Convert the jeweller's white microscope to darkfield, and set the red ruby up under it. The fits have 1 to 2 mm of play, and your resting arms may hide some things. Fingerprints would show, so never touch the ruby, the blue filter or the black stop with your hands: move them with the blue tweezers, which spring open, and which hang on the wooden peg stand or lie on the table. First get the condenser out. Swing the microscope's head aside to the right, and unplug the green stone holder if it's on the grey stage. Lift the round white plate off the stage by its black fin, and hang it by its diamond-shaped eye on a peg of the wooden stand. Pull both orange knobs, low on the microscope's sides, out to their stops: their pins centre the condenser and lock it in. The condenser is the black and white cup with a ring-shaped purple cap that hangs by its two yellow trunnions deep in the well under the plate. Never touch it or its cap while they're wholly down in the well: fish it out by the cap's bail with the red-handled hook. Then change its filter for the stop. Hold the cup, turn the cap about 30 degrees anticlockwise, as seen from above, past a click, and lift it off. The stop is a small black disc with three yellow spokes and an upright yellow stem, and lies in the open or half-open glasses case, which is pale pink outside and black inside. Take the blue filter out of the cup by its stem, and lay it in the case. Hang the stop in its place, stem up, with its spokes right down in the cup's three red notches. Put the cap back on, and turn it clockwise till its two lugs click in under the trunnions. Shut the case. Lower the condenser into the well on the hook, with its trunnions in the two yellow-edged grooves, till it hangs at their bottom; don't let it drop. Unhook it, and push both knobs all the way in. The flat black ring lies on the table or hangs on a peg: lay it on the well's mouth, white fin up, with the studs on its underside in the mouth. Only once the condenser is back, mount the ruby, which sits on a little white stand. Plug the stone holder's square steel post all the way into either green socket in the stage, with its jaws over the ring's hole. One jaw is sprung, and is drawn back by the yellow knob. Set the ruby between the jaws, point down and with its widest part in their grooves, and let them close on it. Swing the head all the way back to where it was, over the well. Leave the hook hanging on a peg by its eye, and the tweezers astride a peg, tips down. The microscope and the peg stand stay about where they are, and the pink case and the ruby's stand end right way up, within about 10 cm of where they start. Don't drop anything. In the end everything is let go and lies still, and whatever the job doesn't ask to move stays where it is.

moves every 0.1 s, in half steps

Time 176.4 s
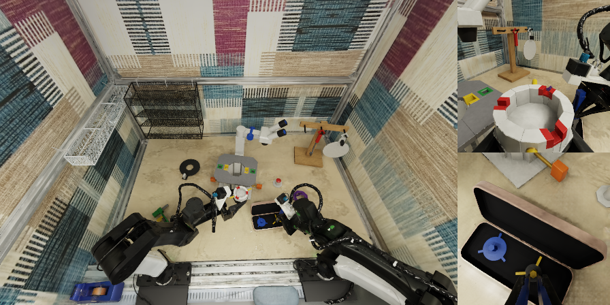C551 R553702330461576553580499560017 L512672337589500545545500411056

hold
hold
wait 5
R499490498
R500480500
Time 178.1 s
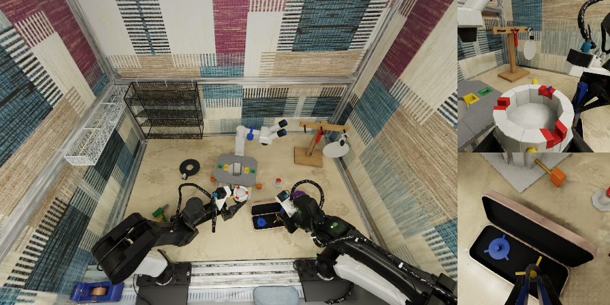C551 R553698330462577551580499560017 L512672337589500545545500411056

R499482503
R499480503
R499482503
R500490500
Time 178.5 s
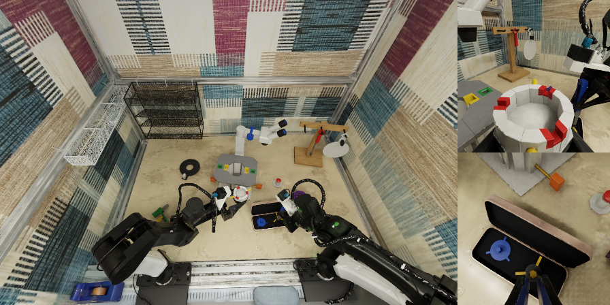C551 R553695330461576552580499560017 L512672337589500545545500411056

hold
hold
hold
hold
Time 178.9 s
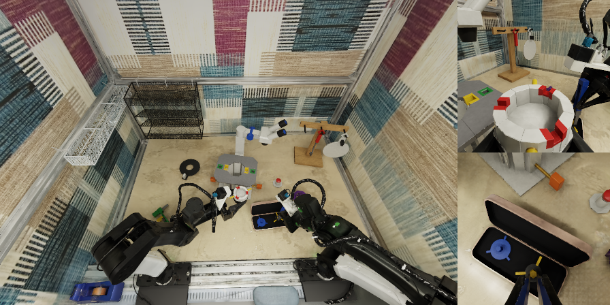C551 R553695330462576552580499560017 L512672337589500545545500411056

hold
R485456496500496500500
R471412492500492500500
R460374491503488501500
R463376487499490498500
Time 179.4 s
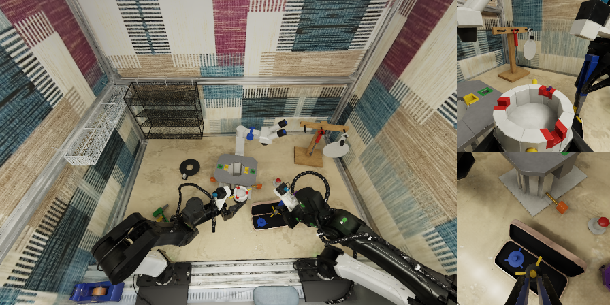C551 R547677330454572552575500566017 L512672337589500545545500411056

R468398484493492490500
R468410484491492486500
R458414492492492488500
R450414498495492489500
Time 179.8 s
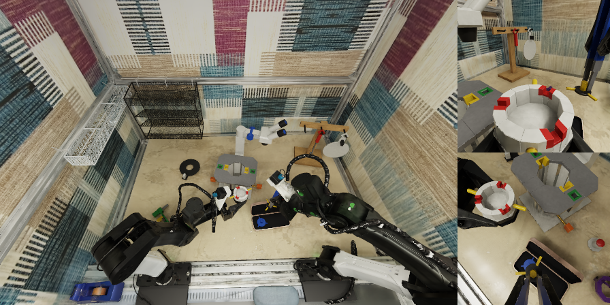C551 R537657328451573548570499572017 L512672337589500545545500411056

R444418503495492489500
R443422506497492490500
R450432507497492490500
R456444506498494492500
